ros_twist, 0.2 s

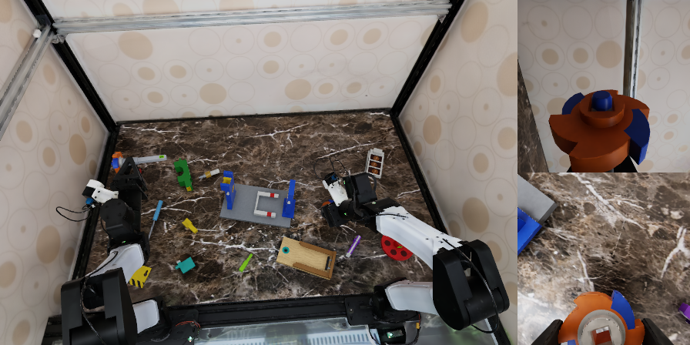R 292 -215 58, 46 20 -86, 40 -92 0, 61. L 379 362 242, 99 8 11, -11 -1 99, 20. Camera -113 46 927, 54 -4 -84, -7 -100 0

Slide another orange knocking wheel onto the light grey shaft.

right_twist: {linear: {x: 0.000, y: -0.001, z: 0.003}, angular: {x: 0.00, y: 0.00, z: 0.00}}
right_gripper: {position: 0.021}
left_twist: {linear: {x: 0.001, y: -0.010, z: 0.002}, angular: {x: 0.00, y: -0.01, z: -0.01}}
left_gripper: {position: 0.000}
